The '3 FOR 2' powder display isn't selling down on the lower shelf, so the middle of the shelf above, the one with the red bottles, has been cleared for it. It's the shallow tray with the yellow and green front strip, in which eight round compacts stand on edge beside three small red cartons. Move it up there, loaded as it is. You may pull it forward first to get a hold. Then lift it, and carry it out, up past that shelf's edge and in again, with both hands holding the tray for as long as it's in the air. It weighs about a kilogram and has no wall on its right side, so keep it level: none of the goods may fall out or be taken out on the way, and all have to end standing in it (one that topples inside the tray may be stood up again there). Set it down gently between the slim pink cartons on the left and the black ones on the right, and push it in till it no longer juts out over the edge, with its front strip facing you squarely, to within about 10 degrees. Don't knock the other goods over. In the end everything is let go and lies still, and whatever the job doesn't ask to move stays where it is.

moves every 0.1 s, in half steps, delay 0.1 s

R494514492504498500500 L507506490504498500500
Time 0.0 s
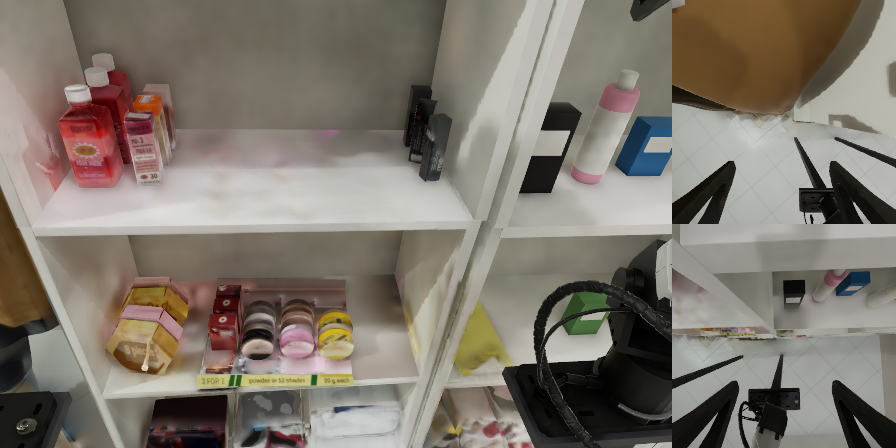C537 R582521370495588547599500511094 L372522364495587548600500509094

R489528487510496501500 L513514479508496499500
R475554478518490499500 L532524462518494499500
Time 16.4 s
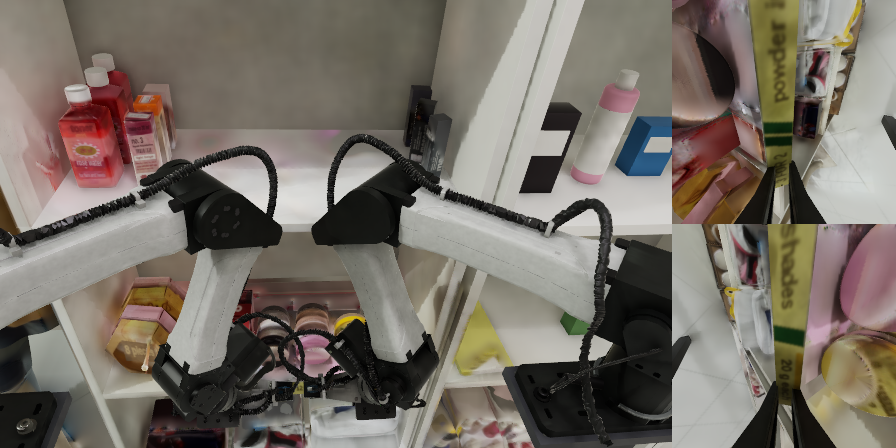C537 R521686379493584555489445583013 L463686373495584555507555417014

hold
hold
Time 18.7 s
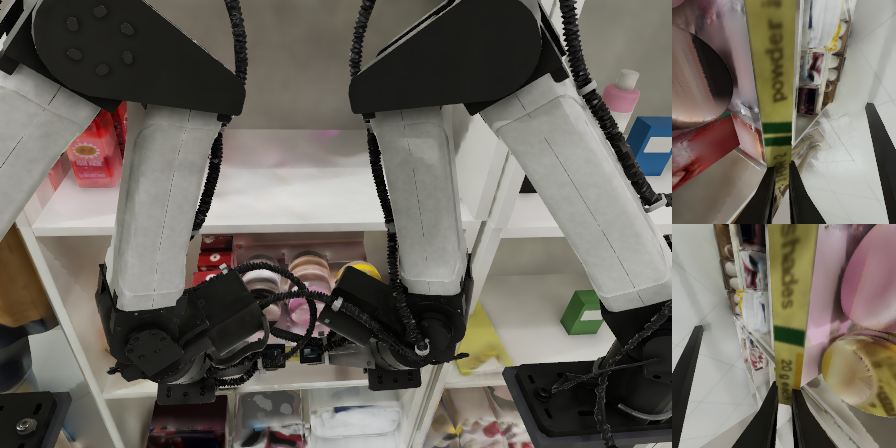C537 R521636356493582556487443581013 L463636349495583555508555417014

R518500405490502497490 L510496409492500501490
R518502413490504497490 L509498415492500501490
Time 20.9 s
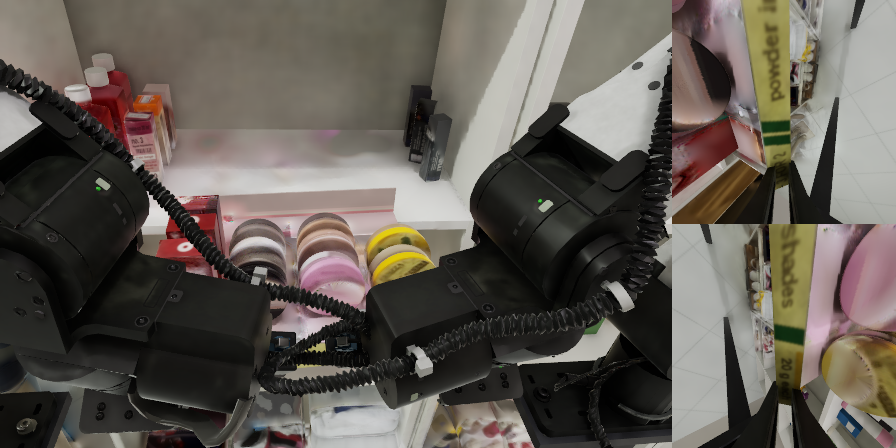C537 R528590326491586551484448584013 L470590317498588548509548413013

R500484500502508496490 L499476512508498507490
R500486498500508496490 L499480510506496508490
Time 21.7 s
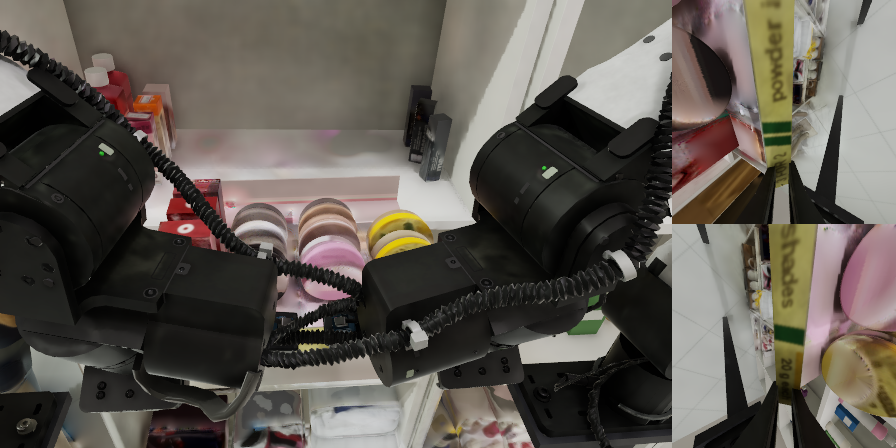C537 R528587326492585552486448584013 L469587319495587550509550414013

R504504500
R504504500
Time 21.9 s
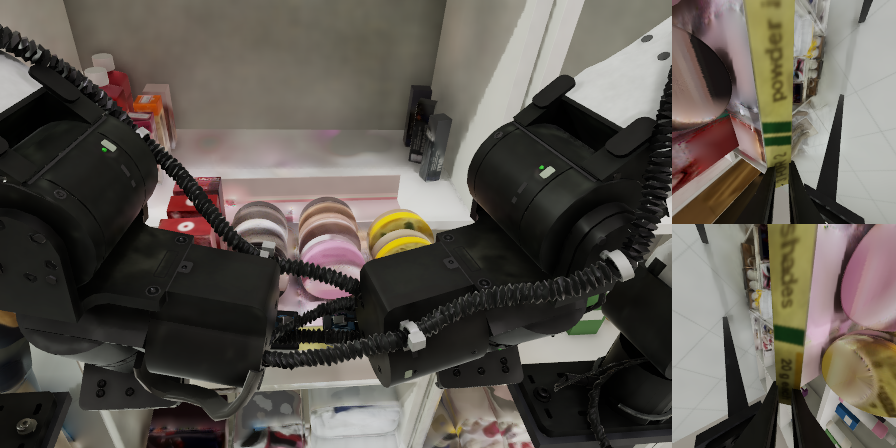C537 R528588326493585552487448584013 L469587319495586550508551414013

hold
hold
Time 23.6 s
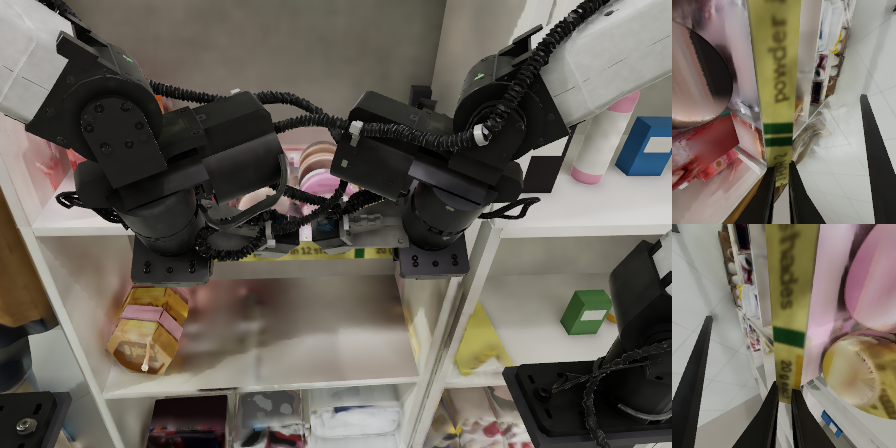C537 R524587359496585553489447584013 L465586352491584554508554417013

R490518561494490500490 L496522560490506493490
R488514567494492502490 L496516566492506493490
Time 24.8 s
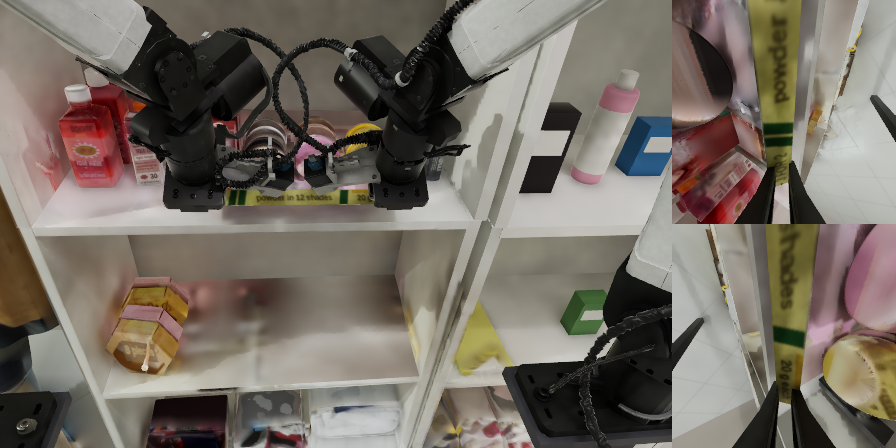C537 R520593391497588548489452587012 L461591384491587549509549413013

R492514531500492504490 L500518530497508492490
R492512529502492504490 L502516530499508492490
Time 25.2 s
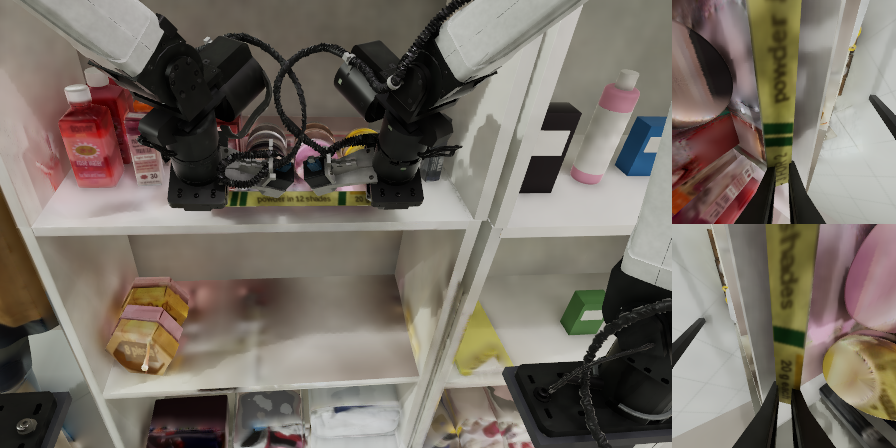C537 R520596393497589546489454588012 L461594387491588547508547412013

R491510523502492504490 L500514524499506490490
R491508519502492504490 L501510518499506490490
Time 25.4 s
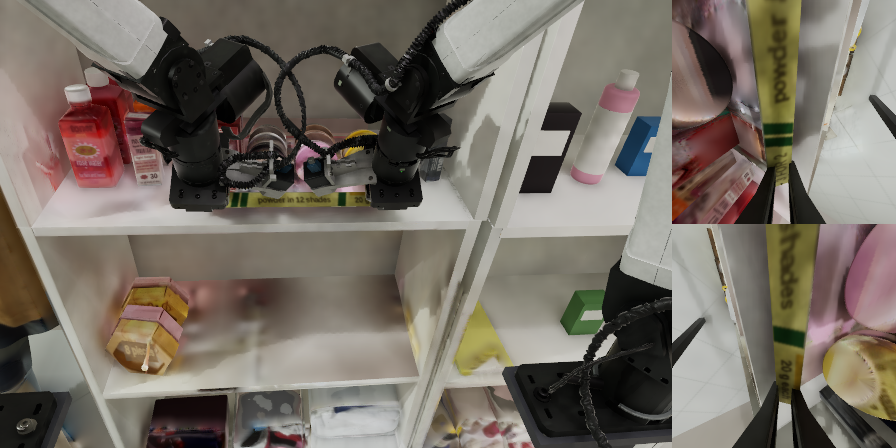C537 R520596395497589546489454588012 L461595388491588547509547412013

R493510512498492504490 L503514514497506490490
R493514510496492504490 L503518512493506490490
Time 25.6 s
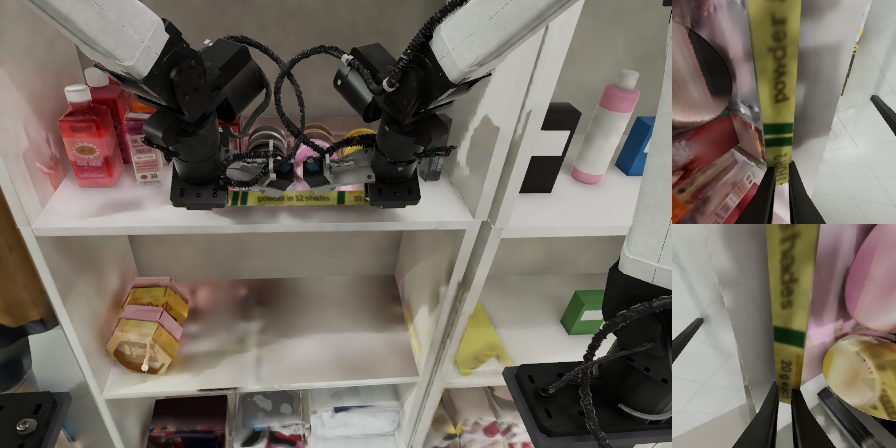C537 R519597396497589546488454588012 L461595389491588547509548413013

R495516508496492504490 L503518510493508490490
R494518500492492505490 L504522504491508489490
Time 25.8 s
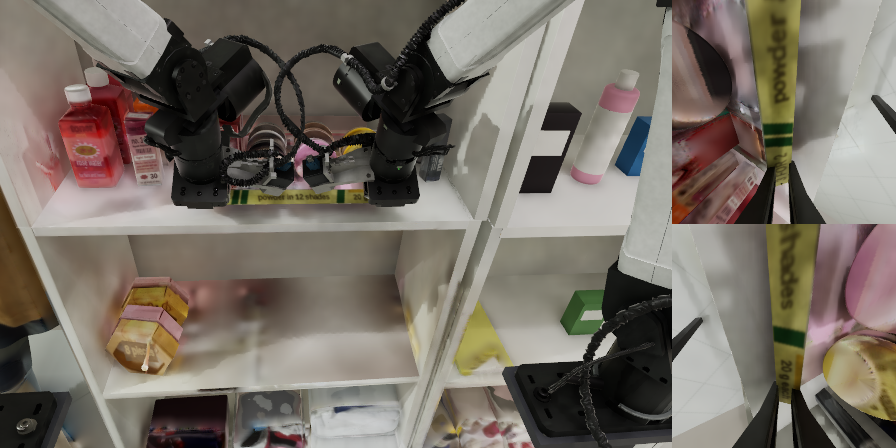C537 R519597398498589546488454588012 L461596391491588547508548413013

R494522494490492505490 L504524496487508489490
R495520492490492505490 L504524494487506489490
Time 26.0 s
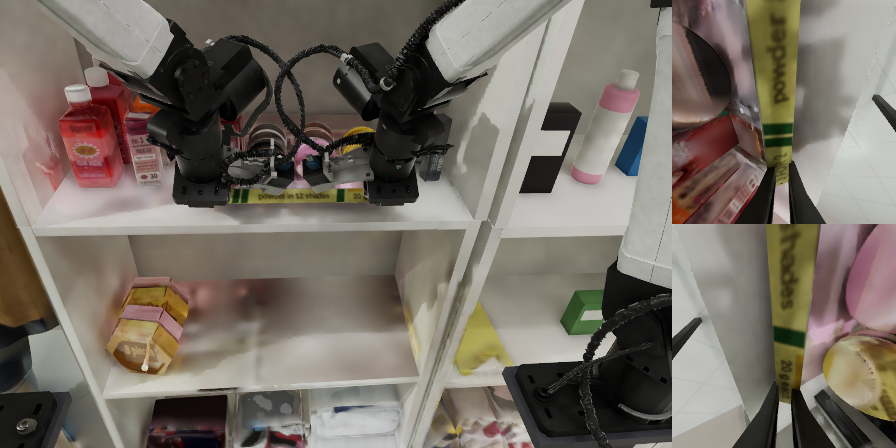C537 R519597399498588547488454588012 L460596392490588547508548412013

R495520488490492505490 L505522490489508487490
R495518486490492505490 L505520486489508487490
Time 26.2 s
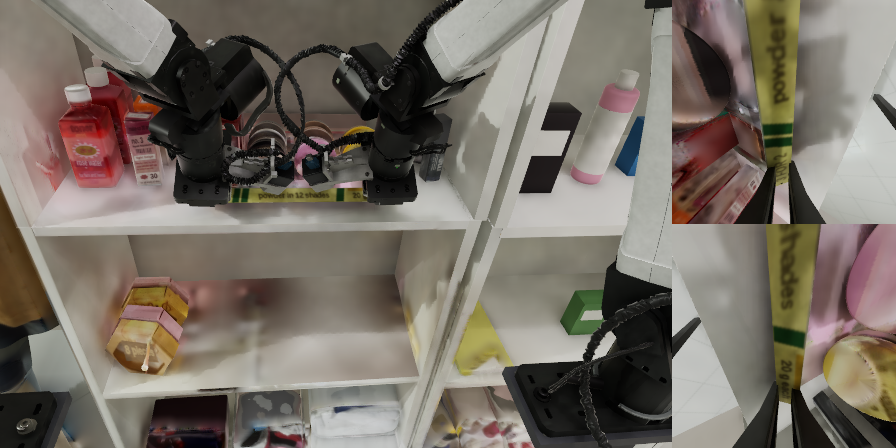C537 R519597399498589547489454588012 L460596392490588547508548412013

R495518484490492505490 L505520486489508487490
R495518484490492505490 L505520486489506487490
R495518484490492505490 L505520486489508487490
R495518484490492505490 L505520486489506487490
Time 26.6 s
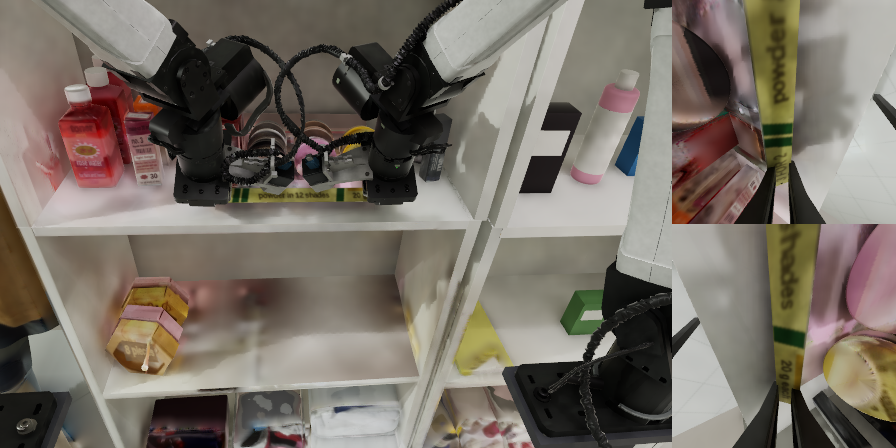C537 R519598399498589546488454588012 L460596393490588547508547412013

R497516484490492505490 L507520484489506487490
R499514486492492503490 L509518483491504489490
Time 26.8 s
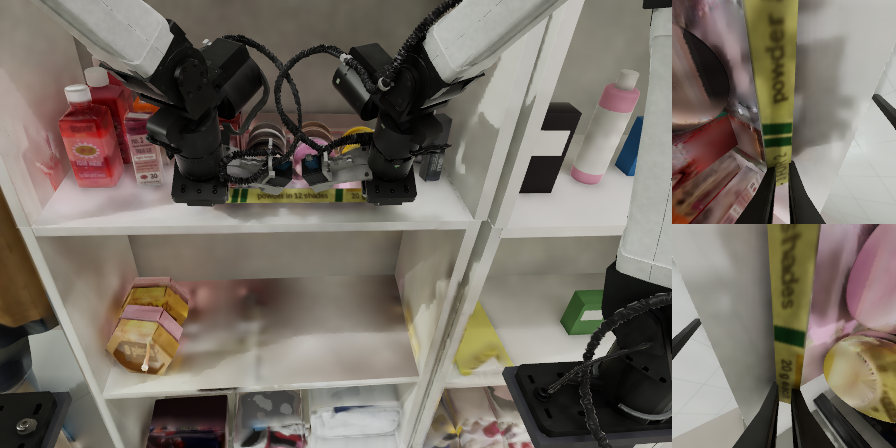C537 R518598399496589545488455588012 L460597393492588546507546412013

R501512486494494500490 L511514483491504489490
R503510490 L513510485491502491490
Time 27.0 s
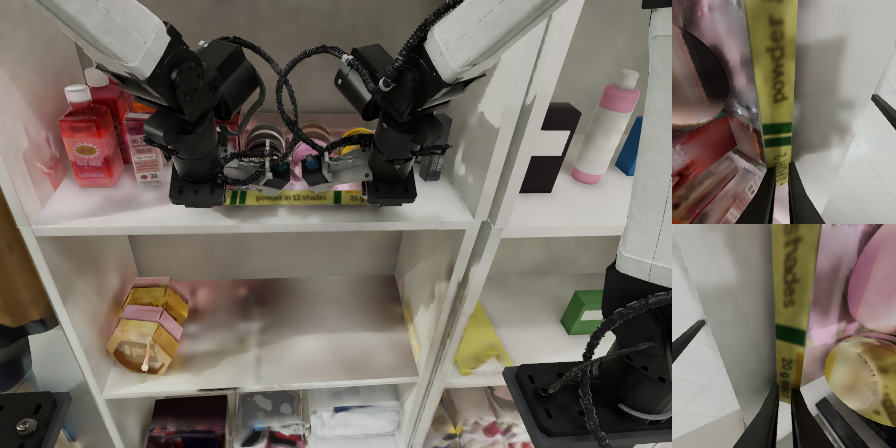C537 R518599398495590544487456589012 L459598392493589545507546411013

R503508490 L513508485494502492490
R503508490 L511506487494502494490
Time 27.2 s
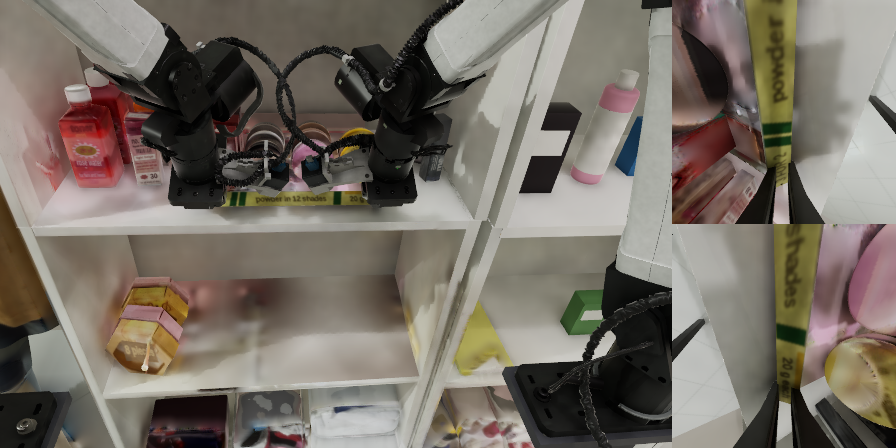C537 R518599398495590544486456589012 L459598392494589545508545411012

R503508490 L511504489496502494490
R503508490 L509504489496500496490
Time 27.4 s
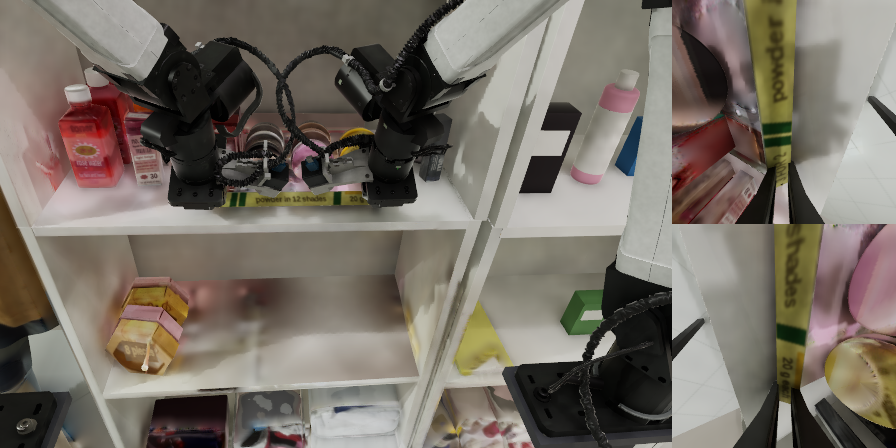C537 R518599398495590544486456589012 L459598392494589544508545411012

R503508490 L507504490
R503508490 L505504492
R503508490 L505504492
R503508490 L505504492
R503508490 L505504492
R503508490 L506502494
R503508490 L506502494
R503508490 L506502494
R503508490 L506502494
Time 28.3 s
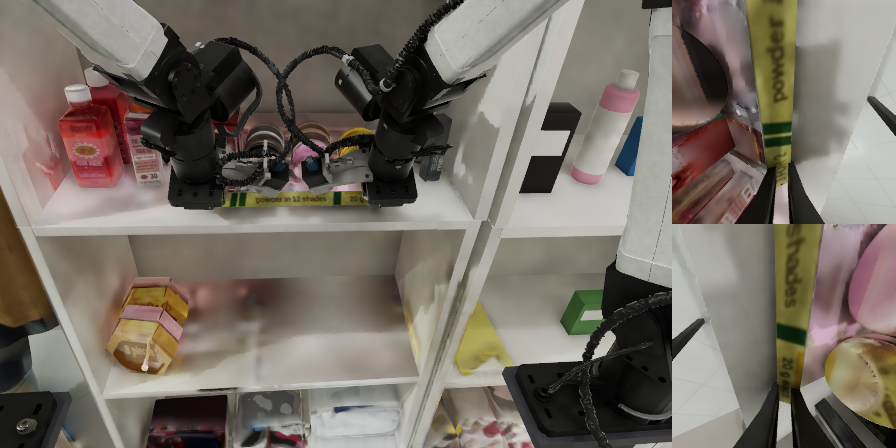C537 R518599398495590544486456589012 L459598392494589544508545411012

R503508490 L506502496
R503508490 L506502496
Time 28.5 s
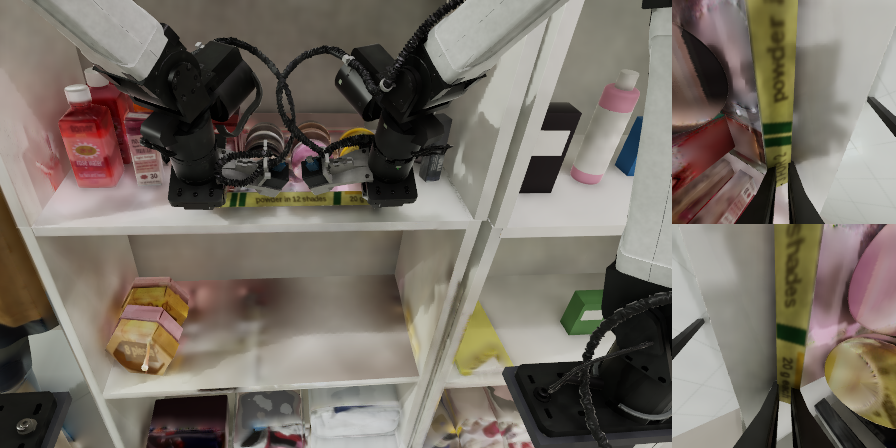C537 R518599398495590544486456588012 L459598392494589544509545411012

R503508490 L506502496
R503508490 L506502496
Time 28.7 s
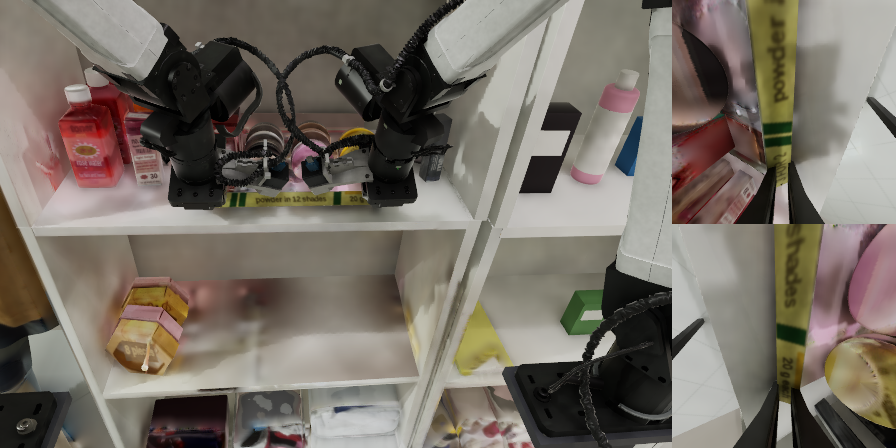C537 R518599399494590544485456588012 L460598392494590544509544411012

R503508490 L506502496
R503508490 L504502496
R503508490 L504502496
R503508490 L504502496
R503508490 L504502498
R503508490 L504502498
R503508490 L504502498
R503508490 L504502498
R503508490 L504502498
R503508490 L504502498
R505506490496502500514 L504500498498502498514
R505506488 L504500496
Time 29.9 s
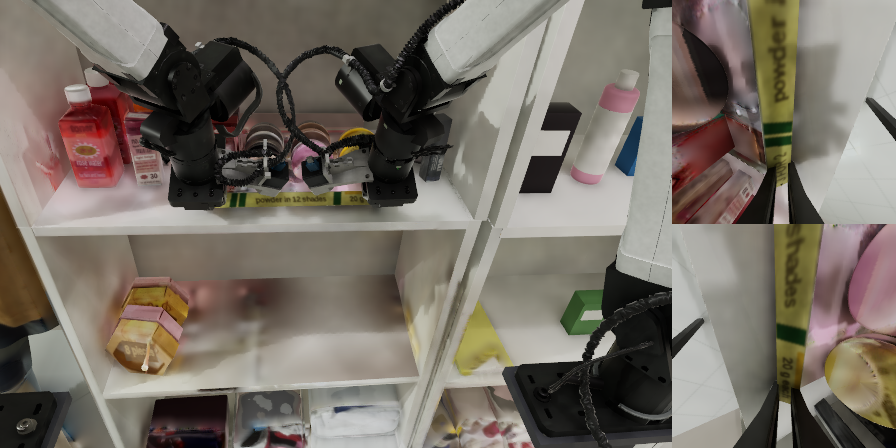C537 R518598399494589544485455588013 L460598392495590544510544411013

R505504486496504500509 L504498496498502498510
R507506480492508503500 L490502497
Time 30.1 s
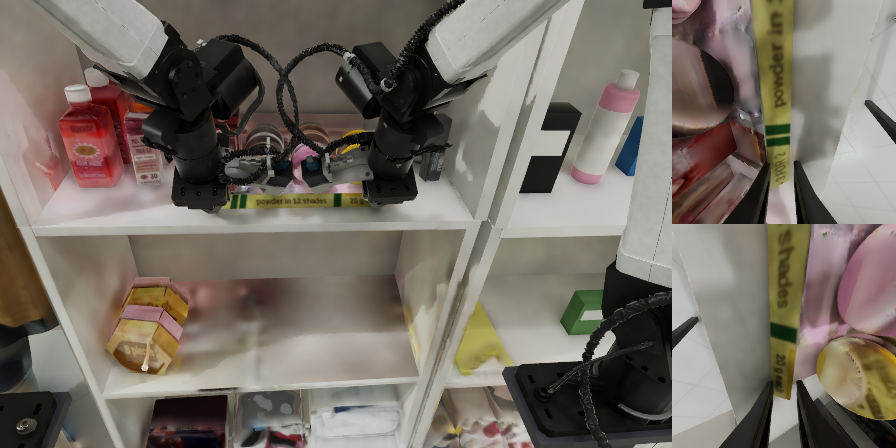C537 R518598400494588546482453587024 L463598391499590544507544410024

R509500477490510503511 L482494499500494506511
R508494475490510503512 L480486499500494506512
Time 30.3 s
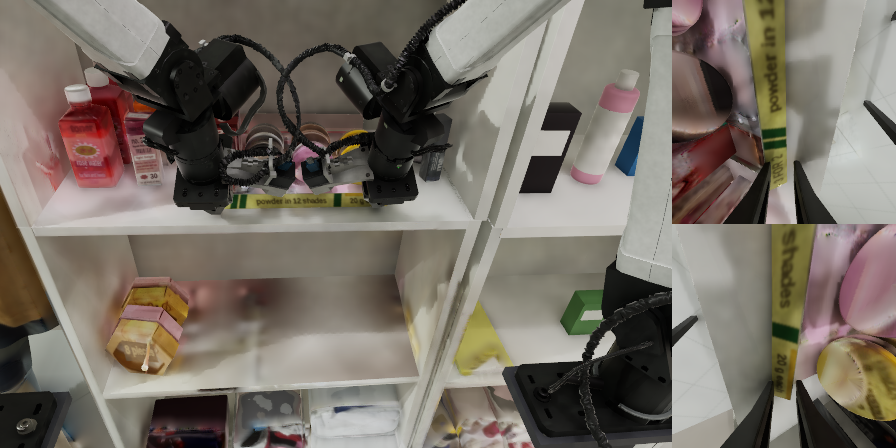C537 R518598400494588547481453586027 L463597391500590543507543410028

R508470471496510504509 L478464495506494508509
R508450465502512504500 L474444496515492509500
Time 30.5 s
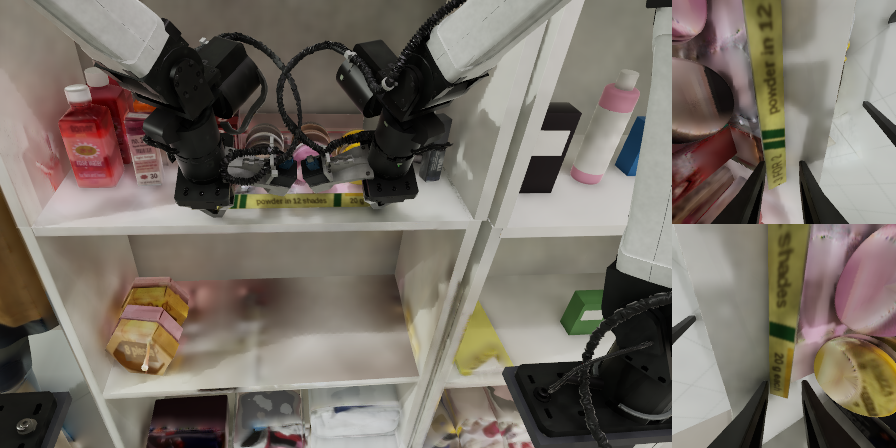C537 R518597399494588547481453586035 L464597389501591542506542409035

R511428445512512507500 L475422478527490510500
R504410436523512511500 L478404465535488510500
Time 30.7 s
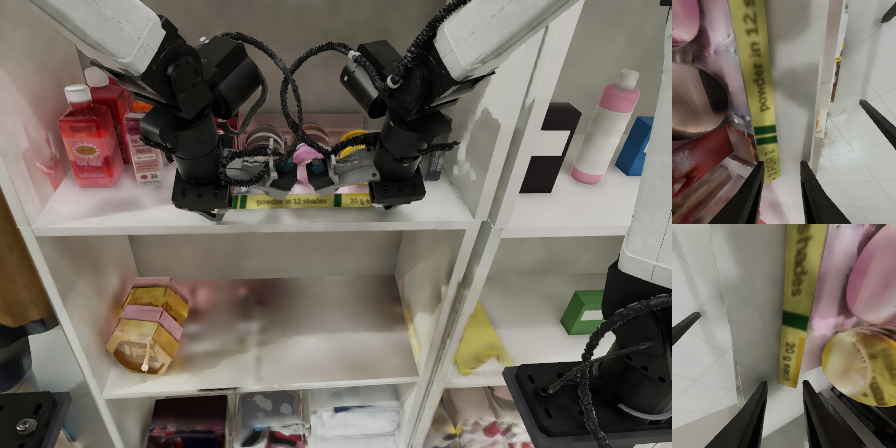C537 R520595396495589546479454586036 L465595385502591542503542409036

R501402428527514514500 L477394461541484509500
R504400432527518514500 L474386474545478509500
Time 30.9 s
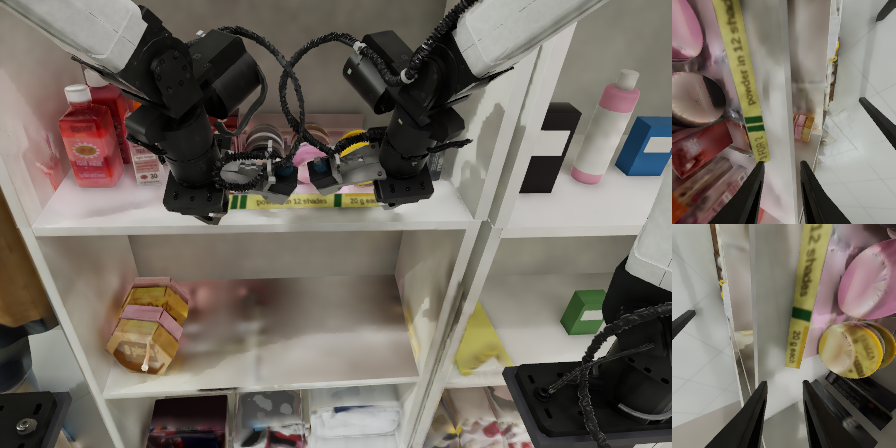C537 R520588389492585552476448582036 L466589377503589545499545411036

R507426459519522513500 L468410502539474508500
R511454481511524511500 L461436525531472508500
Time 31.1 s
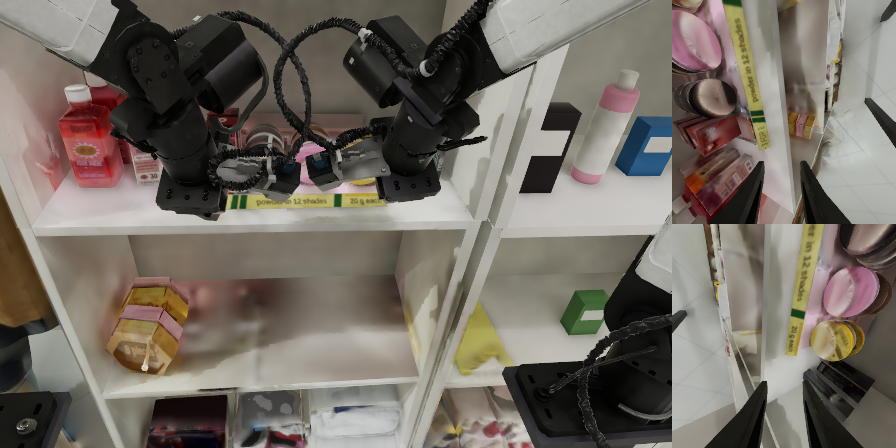C537 R519581384490582557476443578036 L468583372504586550498550414036

R512480497503524510500 L456460539525472508500
R508486497501522510500 L459468541522474507500
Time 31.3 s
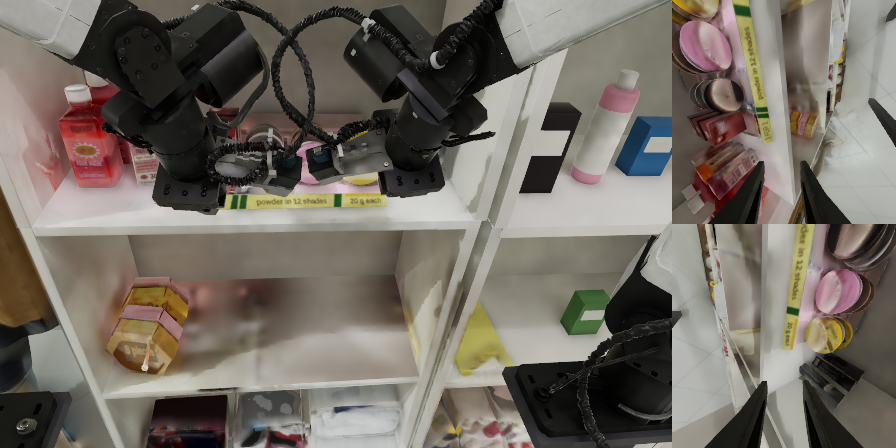C537 R520581384492581558477442578036 L467582372502586551499551414036

R504486498503520512500 L463466542524474504500
R502484500503520514500 L465466542524476504500
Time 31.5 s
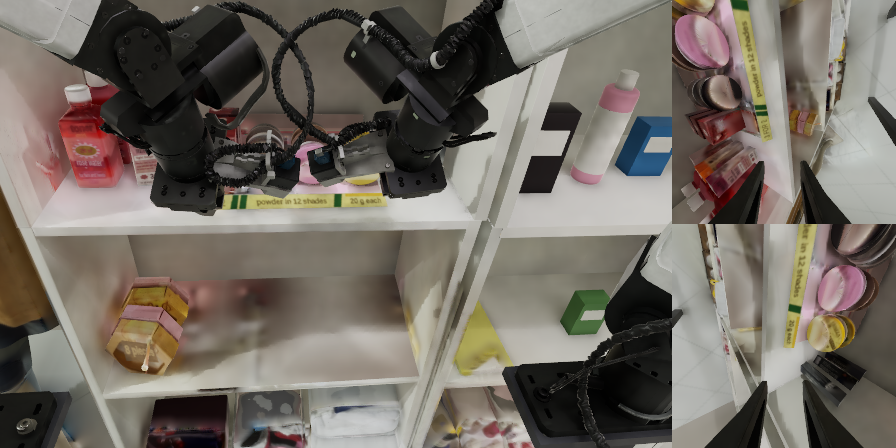C537 R521581384493581558478442579036 L466582372500586552500552414036

R498484500503518514500 L470466540522478505500
R496484498503514512500 L476468536520482503500
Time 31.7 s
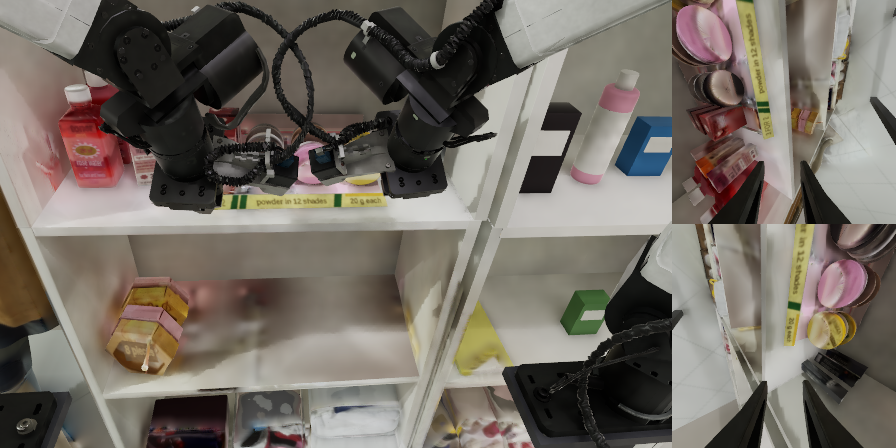C537 R521581384494581558480442579036 L465582373498585553502553415036

R496486500503512512500 L484470531518488503500
R496490502501508510500 L494474524516492501500
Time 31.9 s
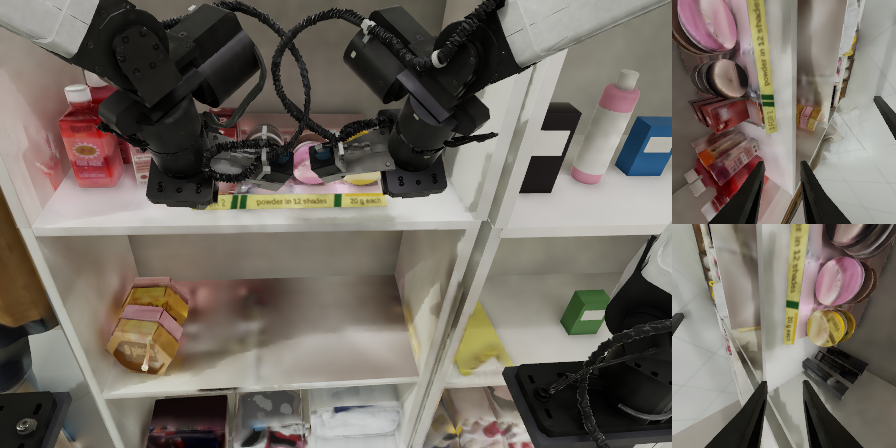C537 R521580384494581559484441579036 L463581374495583555505555417036

R496492504500506506500 L501480518512496499500
R496496502 L503486512506498500500
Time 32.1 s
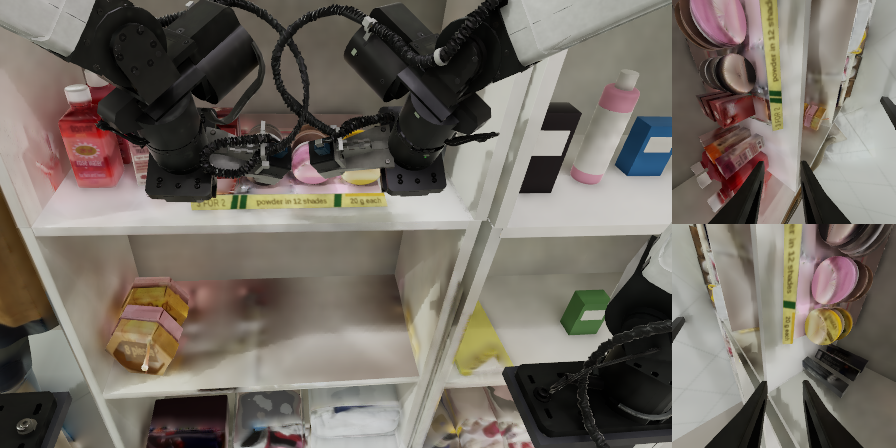C537 R521579384494580559486441579036 L462579376494581558506559419036

R496496502 L505492508
R496496504 L506494504
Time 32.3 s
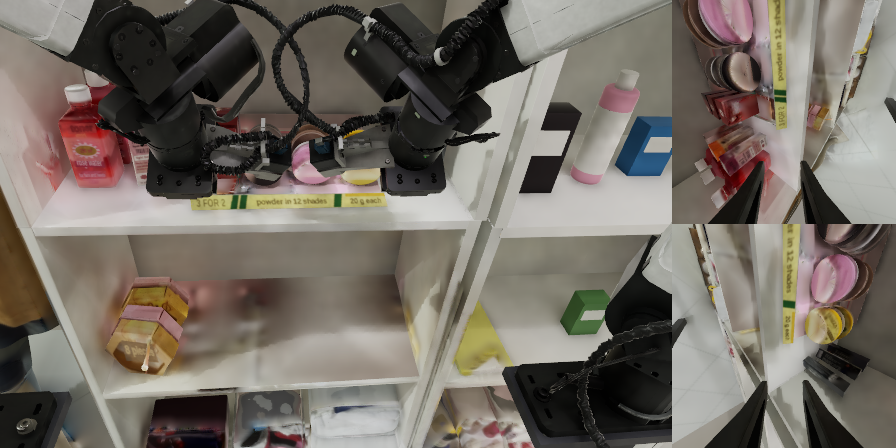C537 R521579383494581559487441580036 L462578377493580559506560420036

R494496504 L504498502
R494496504
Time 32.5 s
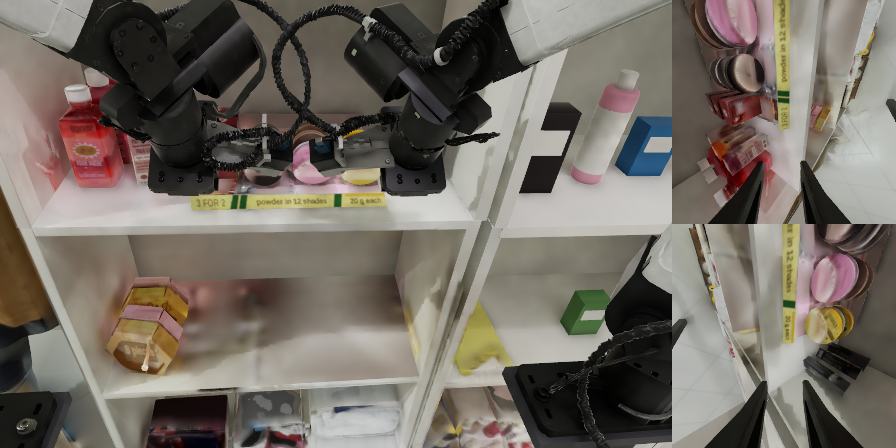C537 R521579384494581559488441580036 L462578377494580560507560420036

R496498502
hold
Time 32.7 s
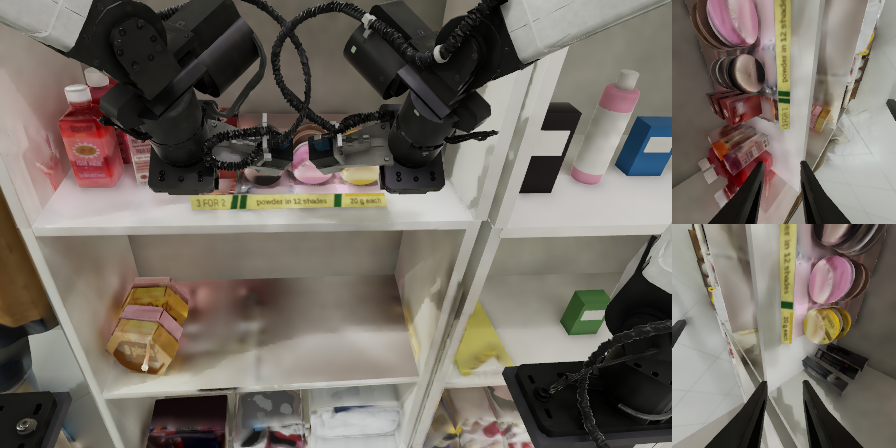C537 R521578384493580559488440579036 L462578377494580560507560420036

hold
L502504498
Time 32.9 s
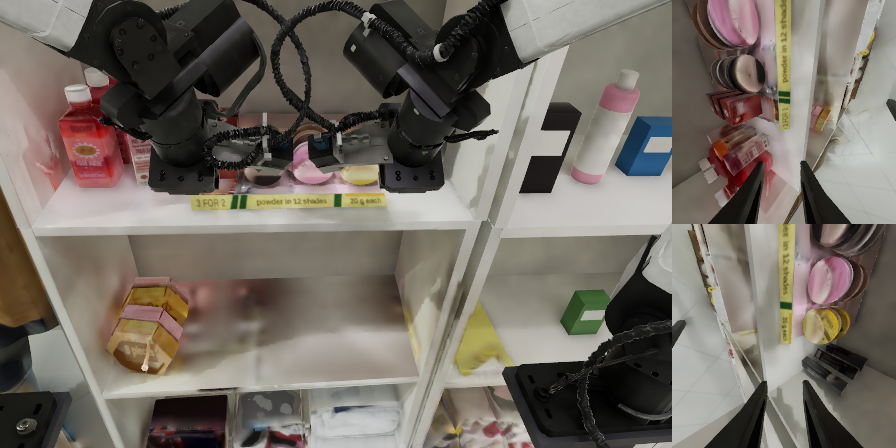C537 R521578384493580559488440579036 L463577377494580560507560420036

L500504498
L500504498
L500504496
L500504496
L500504496
L500504496
L500504496
L500504496
L500504496
L500504498
L500504498
hold
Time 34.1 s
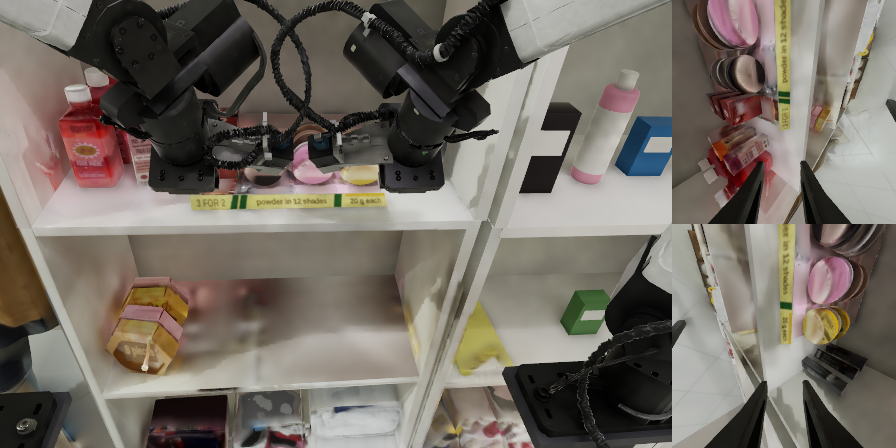C537 R521578384493580559488440579036 L463577377494580559507560420036

hold
hold
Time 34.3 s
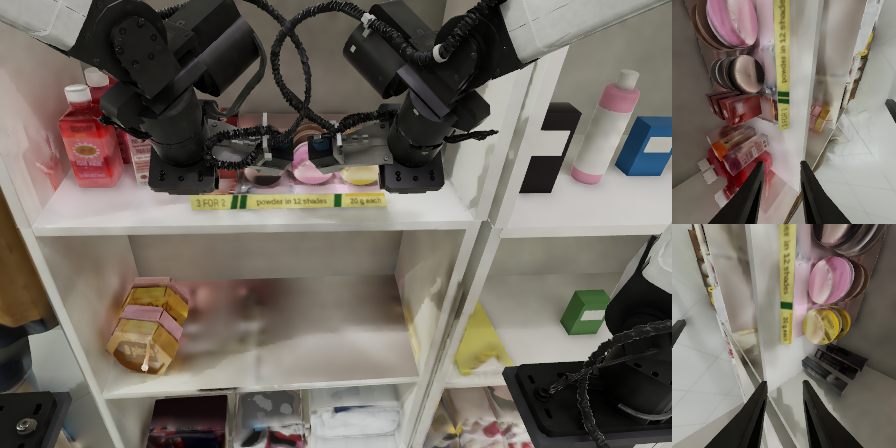C537 R521579384493580559488440579036 L463578377494580559507560420036

done
